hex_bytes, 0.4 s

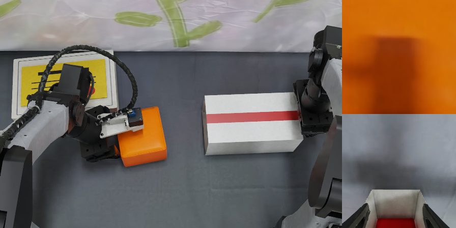R 298 881 359, 8 100 -1, 4 -1 -100, 74. L -128 919 316, 42 91 5, 20 -4 -98, 64. Camera 954, 0 92 39, 100 0 0

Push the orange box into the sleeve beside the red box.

8008008008008008003308EB7C588C75B8199254F8
